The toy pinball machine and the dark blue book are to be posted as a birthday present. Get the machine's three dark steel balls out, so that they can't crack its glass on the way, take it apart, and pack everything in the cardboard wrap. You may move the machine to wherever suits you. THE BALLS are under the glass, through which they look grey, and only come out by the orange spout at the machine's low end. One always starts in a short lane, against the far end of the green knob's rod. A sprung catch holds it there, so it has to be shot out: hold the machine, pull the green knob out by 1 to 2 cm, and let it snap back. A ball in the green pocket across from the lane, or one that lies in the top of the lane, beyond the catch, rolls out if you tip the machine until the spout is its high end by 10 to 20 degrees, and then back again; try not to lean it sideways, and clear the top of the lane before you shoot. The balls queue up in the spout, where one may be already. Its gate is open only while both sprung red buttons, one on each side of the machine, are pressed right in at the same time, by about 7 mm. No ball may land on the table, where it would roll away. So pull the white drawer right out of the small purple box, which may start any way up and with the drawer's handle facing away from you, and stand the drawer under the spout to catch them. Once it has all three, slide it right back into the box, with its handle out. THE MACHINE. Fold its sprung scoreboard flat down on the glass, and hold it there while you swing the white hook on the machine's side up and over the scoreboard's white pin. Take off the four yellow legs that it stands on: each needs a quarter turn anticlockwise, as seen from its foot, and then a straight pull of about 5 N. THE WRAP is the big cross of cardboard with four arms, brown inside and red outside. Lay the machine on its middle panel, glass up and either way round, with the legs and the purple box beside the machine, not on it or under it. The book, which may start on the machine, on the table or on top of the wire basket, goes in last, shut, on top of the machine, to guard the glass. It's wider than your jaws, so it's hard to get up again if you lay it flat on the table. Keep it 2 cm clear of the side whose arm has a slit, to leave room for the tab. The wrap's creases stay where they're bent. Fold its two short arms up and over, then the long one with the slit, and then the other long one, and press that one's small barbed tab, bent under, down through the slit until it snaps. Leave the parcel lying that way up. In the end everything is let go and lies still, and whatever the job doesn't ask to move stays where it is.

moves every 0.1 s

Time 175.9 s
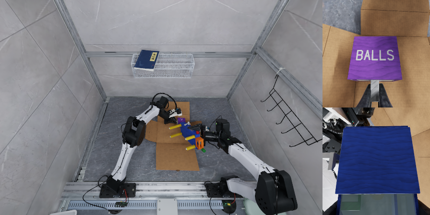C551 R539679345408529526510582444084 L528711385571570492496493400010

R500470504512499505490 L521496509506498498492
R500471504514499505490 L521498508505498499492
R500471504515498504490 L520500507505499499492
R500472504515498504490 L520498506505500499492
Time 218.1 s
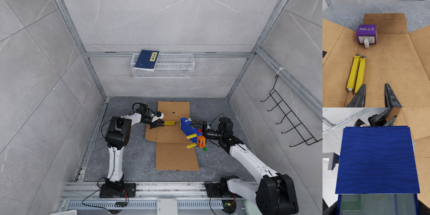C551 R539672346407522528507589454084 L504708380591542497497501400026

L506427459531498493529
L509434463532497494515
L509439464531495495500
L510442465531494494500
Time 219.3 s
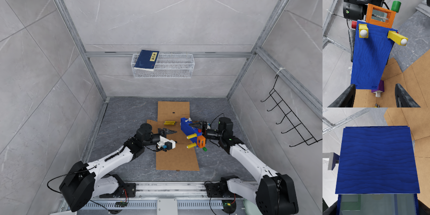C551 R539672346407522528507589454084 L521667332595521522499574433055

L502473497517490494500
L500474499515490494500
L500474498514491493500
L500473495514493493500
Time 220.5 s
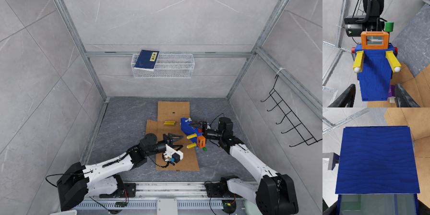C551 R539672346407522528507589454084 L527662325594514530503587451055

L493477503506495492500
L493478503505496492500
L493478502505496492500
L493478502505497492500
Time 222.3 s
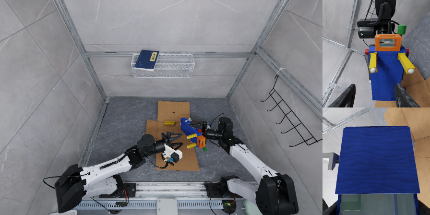C551 R539672346407522528507589454084 L525657325594506534510589456055

hold
hold
hold
hold
L508498503498500500500
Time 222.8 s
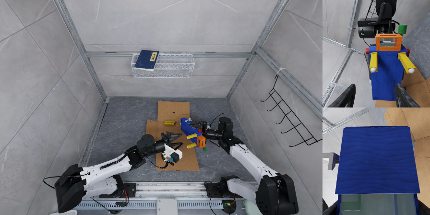C551 R539672346407522528507589454084 L525657325594506534511589456055

L516497505
L523496508498500501500
L527491509
L527487510
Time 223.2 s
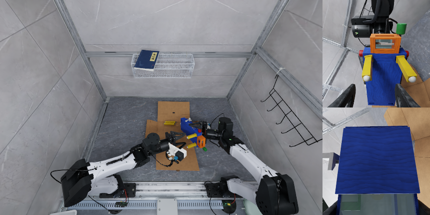C551 R539672346407522528507589454084 L531659327594510534508588453055

L527487510
L520489507
L512489504
L506488502501500498460
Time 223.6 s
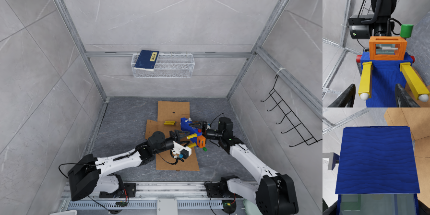C551 R539672346407522528507589454084 L536659329593510534508588453046

L505487502501501498460
L505487501501501498464
L505495499500502500484
L505496499500502500489
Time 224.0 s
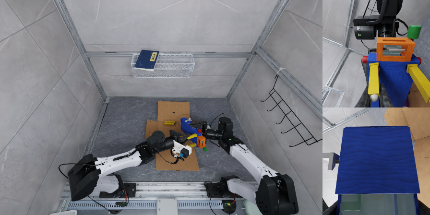C551 R539672346406522528508589455084 L536657330593508535510588454012

L505496499500502500489
L505496499500502500489
L505496499479501492490
L505496499457500484490
L505496499439500478490
L505495499429499474490
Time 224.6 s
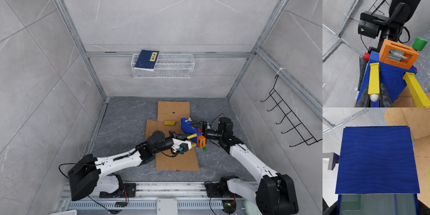C551 R539672346407522528507588454084 L536657329594509534521563426012

L505494499425498472490
L504493501423497471490
L504493502422496471490
L503492503422496471490
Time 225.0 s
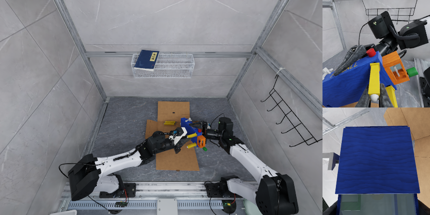C551 R539672346407522528507588454084 L537657327595509531531490406012

L493493501444497479490
L483492498466497487490
L475493495484498493490
L467494493493498497490
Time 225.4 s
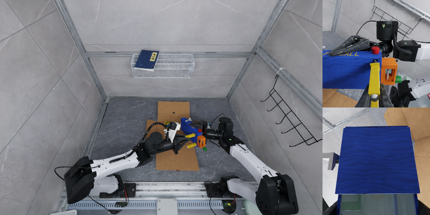C551 R539672346407522528507588454084 L533655325595506530529452418012

L467504505499500500490
L471520514502503505490
L478531517503506508490
L482534516505509509490
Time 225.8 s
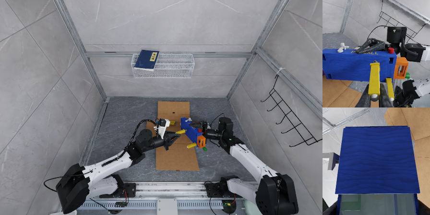C551 R539672346407522528507589454084 L522658332594507533532451419012

L484533514507512509490
L483533516509513508490
L485532516510514508490
L487531516512515507490
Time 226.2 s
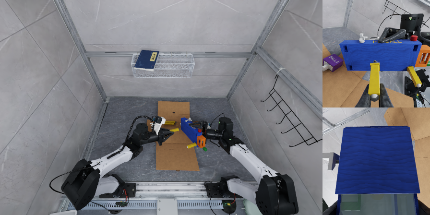C551 R539672346407522528507589454084 L515668341595514527531456416012

L489529515512515507490
L491527518513515506490
L494523520515516506490
L496519523516515505490
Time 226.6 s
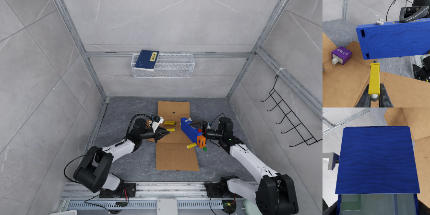C551 R539672346407522528507589454084 L511679348596520520527461412012

L499519524516515505490
L501524524514515506490
L502529524512514507490
L503532524510514507490
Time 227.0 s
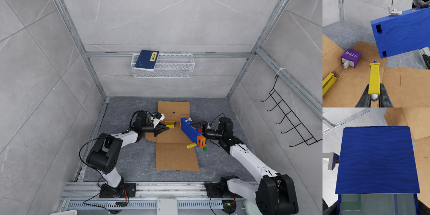C551 R539672346407522528507589454084 L511686359597523513519474405012

L505534523509514507490
L507533522508513507490
L509534521507513507490
L511534521507512507490
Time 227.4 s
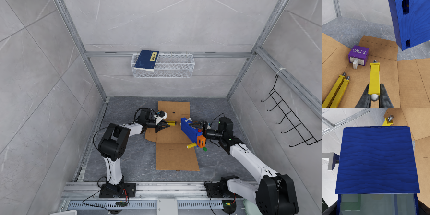C551 R539672346407522528507589454084 L514696370595529506510486401012

L512535521506512507490
L514535519505512507490
L515534516504511507490
L514532513503510507490
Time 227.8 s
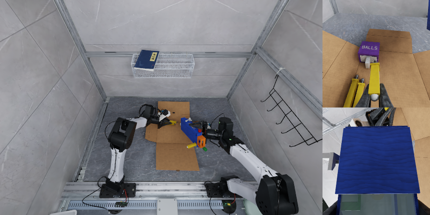C551 R539672346407522528507589454084 L519705381594535502504496400012

L511526505501509506490
L509527501499507505490
L506527498498506504490
L505527498498505504490
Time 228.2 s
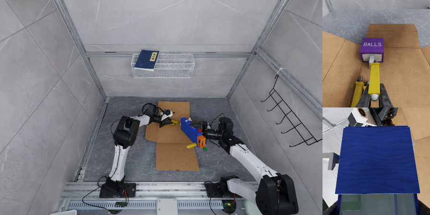C551 R539672346407522528507589454084 L521710384593537498499499400012

L504525498497504504490
L503519497498503503490
L502517495498503502490
L502517494497503502490
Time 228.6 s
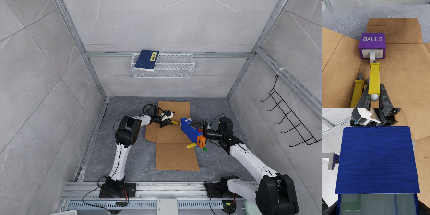C551 R539672346407522528507589454084 L522713385592539498498499400012

L501519494497503502490
L501520495497503502490
L502519495498503501490
L502515495
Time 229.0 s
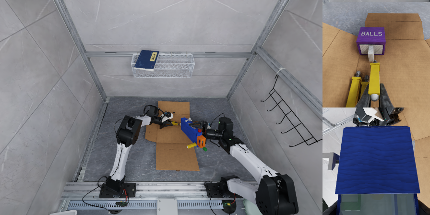C551 R539672346407522528507589454084 L522717384592540497497498400011

L502511496
L502509495
L502508495
L501508495
L501509495
L501509495
L502509495
L502509495
L501509495
L501509495
L501509495
L501509495
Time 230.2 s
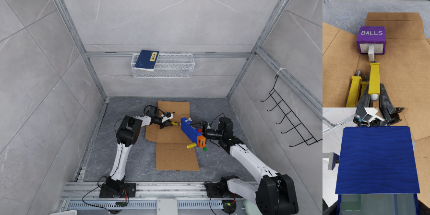C551 R539672346407522528507589454084 L522717385592540497497498400011

L502509495
L501507495
L501505495
L501503495
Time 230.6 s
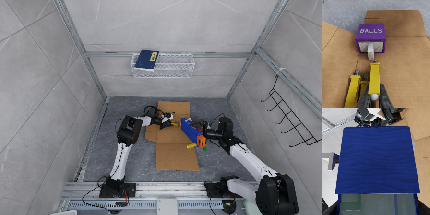C551 R539672346407522528507589454084 L522719385592540496496499400011

L501503495
L501503495497501501490
L501503495497501501490
L500503496
L500503496
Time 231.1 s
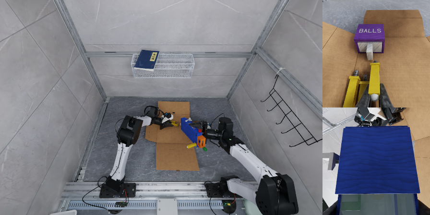C551 R539672346407522528507589454084 L522719384592540496496499400011

L500503497
L500502497
L500502497
L500502497498501500516
L500502497498501500516
L500502497498501500513
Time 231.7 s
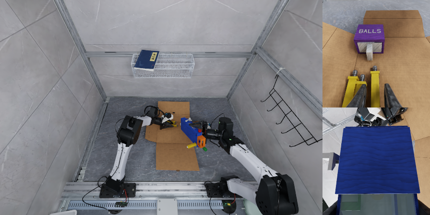C551 R539672346407522528507589454084 L523719384592540496496499400026

L500503497
L500503497
L500503497
L491494497
L482484498
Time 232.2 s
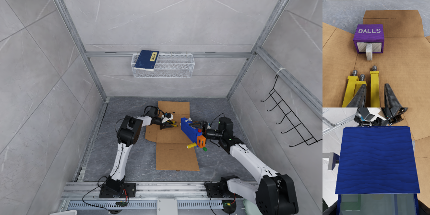C551 R539672346407522528507589454084 L522719384591540495495498400026

L475472492500500500500
L470460487503499500500
L475447472512498498500
L485439459520499496500
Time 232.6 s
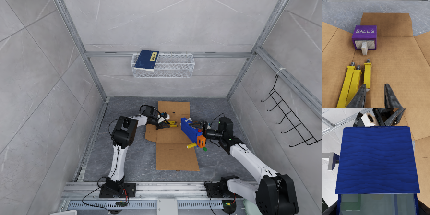C551 R539672346407522528507589454084 L514711378591541496496499400026

L493439453526498495530
L500442456530498495530
L503446459532497495515
L503449461532495495500
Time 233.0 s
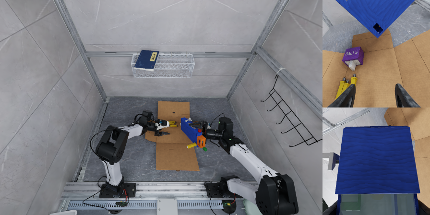C551 R539672346407522528507589454084 L514697360593537504495524403055

L503452462531494495500
L504454463530493494500
L505457468528493494500
L505462471526492494500
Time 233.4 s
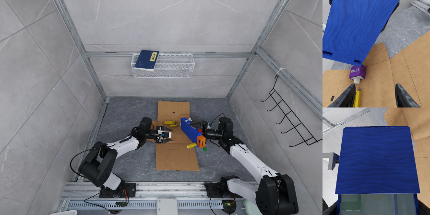C551 R539672346407522528507589454084 L517685345594531513496549413055

L503469479522492495500
L503472479522492495500
L504472478523491495500
L503474479521492495500
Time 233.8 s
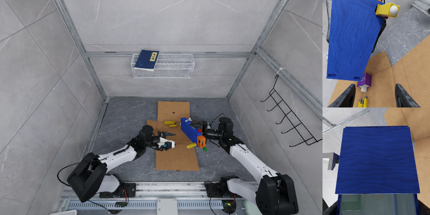C551 R539672346407522528507589454084 L520680334595526519498564424055

L505472479522492494500
L504473482521491494500
L504476482520491494500
L500480492515492494500
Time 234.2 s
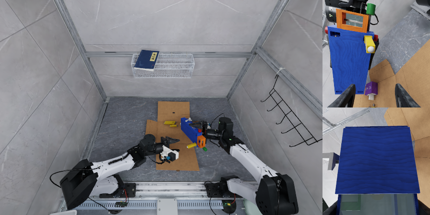C551 R539672346407522528507589454084 L524676325595521523499575434055

L498481497514491494500
L498482497512492494500
L499482494512493494500
L498481494511494493500
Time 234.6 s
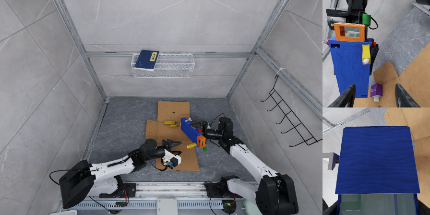C551 R539672346407522528507589454084 L526674321595518526500581442055

L497481498510493493500
L496482498509494493500
L496481498509494493500
L496481498508494493500
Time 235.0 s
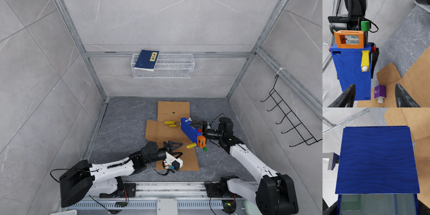C551 R539672346407522528507589454084 L527673318594516529502585448055

L496482498508495493500
L494483500506495493500
L493485503505495493500
L493485504504495493500
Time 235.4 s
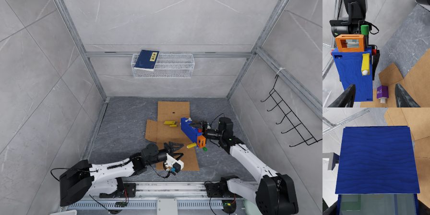C551 R539672346407522528507589454084 L528672317594515530502587451055

L493485503503496493500
L493485502503497493500
L493486502503497493500
L493486502503497493500
L493486502503497493500
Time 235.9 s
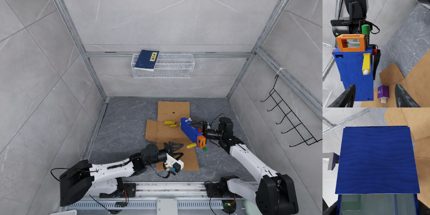C551 R539672346407522528507589454084 L528672318594514531503587451055

L493486502503497493500
L494486502503497493500
L494486502503497494500
L494486502502497494500
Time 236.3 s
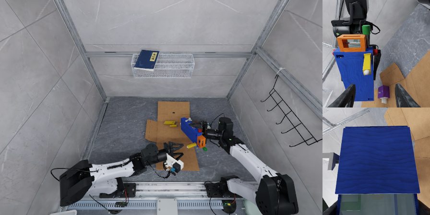C551 R539672346407522528507589454084 L528672318594514531503588452055

L494486502502497494500
L494486502502497494500
L494486502502497494500
L494486502502497494500
L494486502502497494500
L494488502502497494500
L496492502501498496500
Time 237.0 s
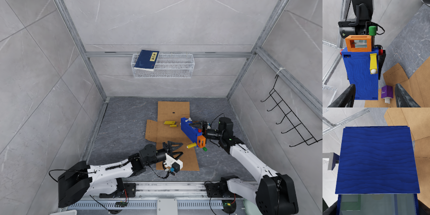C551 R539672346407522528507589454084 L527669318594510533507588454055

L498496502
L499498501
L499498501
L499498501
L499498501
L499498501
L507499504
L516501507500500498500
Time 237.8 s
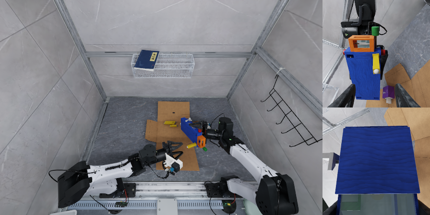C551 R539672346407522528507589454084 L526668318594508533508589454055

L524502510
L529499512
L531488511502501496500
L531483511502500494500
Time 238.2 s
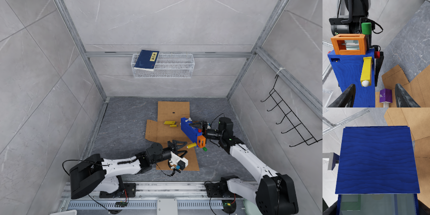C551 R539672346407522528507589454084 L534672321594510533507588453055

L522486508502500495500
L513490505501500497500
L506491503501500497460
L506491502501500498460
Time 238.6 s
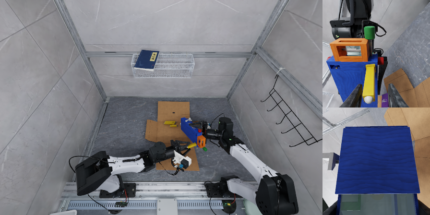C551 R539672346407522528507589455084 L537671322594508533509589454026

L506492502501500498464
L506496501500501499484
L506498500500501500490
L506497500500501500490
L506498501500501500490
L506497501478501492490
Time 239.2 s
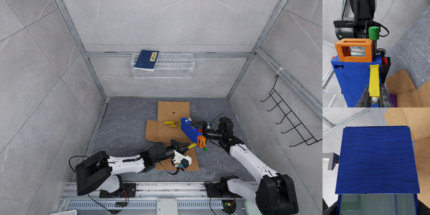C551 R539671346407522528507589455084 L537670323594507534511588453012

L506497500456500485490
L506497500438500478490
L506497501429499475490
L506497501425499473490
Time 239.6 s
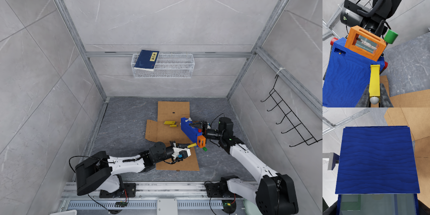C551 R539671346407522528507589454084 L538670322594507532525548416011

L505496502423498472490
L505495503422498472490
L505495503421498472490
L495495501443498480490
